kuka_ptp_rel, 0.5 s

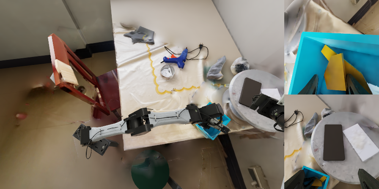R joints -2 104 108 -46 -3 -3, 502 -315 288, 74 3 -68, 5 -100 1, 91. L joints -50 159 147 -33 4 51, 432 -227 47, 39 -58 -71, -86 4 -51, 49. Camera 94 32 801, 33 19 -92, 50 -86 0

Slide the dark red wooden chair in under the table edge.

R: GRIP(92.2)
L: PTP_REL {A1 0.09, A2 -1.61, A3 -0.43, A4 0.09, A5 0.32, A6 -0.27}
L: GRIP(48.8)
